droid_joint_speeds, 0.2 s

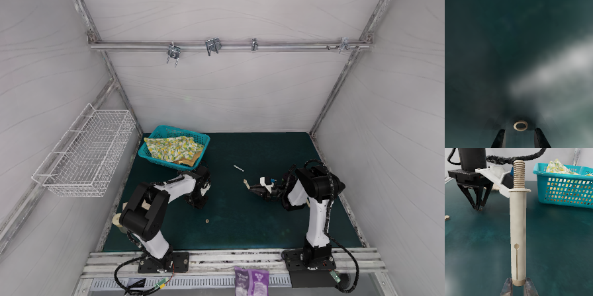R joints 9 123 30 76 -71 -19, 304 -89 58, 16 98 -10, 99 -15 5, 10. L joints -27 96 53 -47 0 3, 237 179 18, 0 0 -100, -49 -87 0, 24. Camera -126 68 882, 65 -2 -76, -2 -100 1

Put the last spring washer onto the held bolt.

[0.00, 0.00, 0.00, 0.00, 0.00, 0.00, 1.00, 0.00, 0.00, -0.02, 0.01, 0.00, 0.00, 0.74]
